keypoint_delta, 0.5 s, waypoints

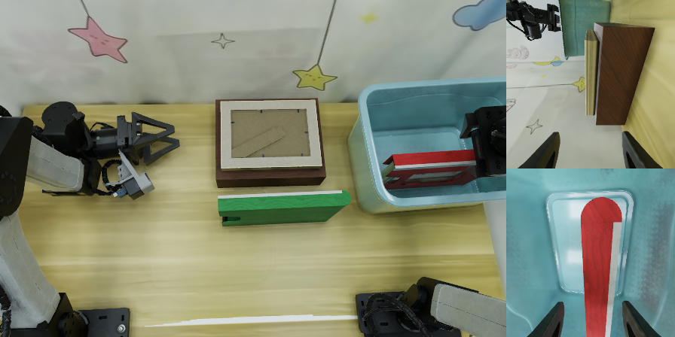R 387 551 219, 4 99 14, 7 14 -99, 55. L -140 647 281, 99 2 14, -2 100 -2, 60. Camera 721, 3 95 32, 100 -3 0

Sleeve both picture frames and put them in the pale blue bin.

R484469489487488524521502523 L500500500500500500500500500
